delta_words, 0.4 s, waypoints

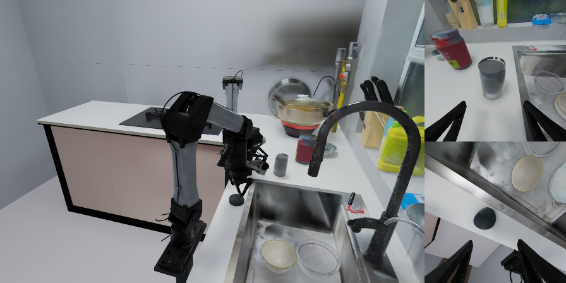R 94 522 767, 2 100 -1, 28 -1 -96, 74. L 244 536 1000, 94 33 -12, -15 7 -99, 94. Camera 604, 0 40 92, 100 0 0

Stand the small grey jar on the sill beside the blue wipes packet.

R left 3 down 9 away 17 ccw 1 tipleft 1 close 1 L right 12 up 17 near 1 tipnear 5 ccw 1 tipright 6 open 1
